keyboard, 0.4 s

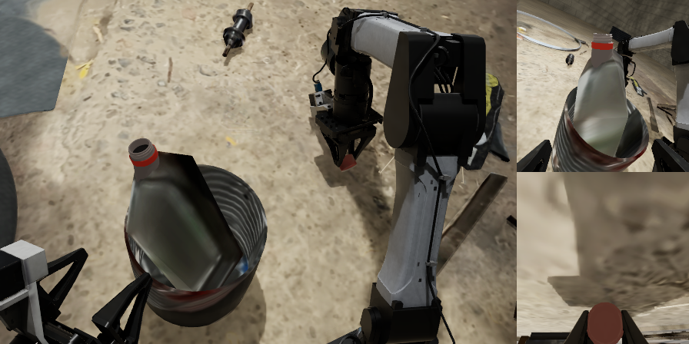R 261 689 463, 17 91 -37, 92 -1 40, 31. L -92 497 162, 48 11 87, 82 -41 -40, 95. Camera 717, 12 85 51, 99 -14 0

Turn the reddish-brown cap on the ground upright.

R> d1 x6
